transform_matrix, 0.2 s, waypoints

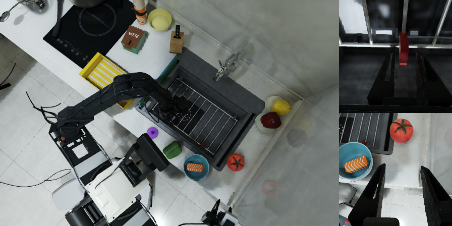R 266 -289 430, 74 27 -61, 34 -94 -1, 39. L 326 134 140, -8 -3 -100, 25 -97 0, 21. Camera 218 -44 1320, 12 15 -98, 78 -62 0
right matrix: 0.578 0.338 0.743 0.266 0.202 -0.941 0.271 -0.289 0.791 -0.006 -0.612 0.430; gripper: 0.039
left matrix: 0.964 0.253 -0.085 0.326 0.252 -0.967 -0.025 0.134 -0.089 0.003 -0.996 0.140; gripper: 0.021

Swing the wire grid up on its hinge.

right gripper: 0.040
left matrix: 0.964 0.255 -0.081 0.326 0.253 -0.967 -0.027 0.134 -0.086 0.006 -0.996 0.140; gripper: 0.006
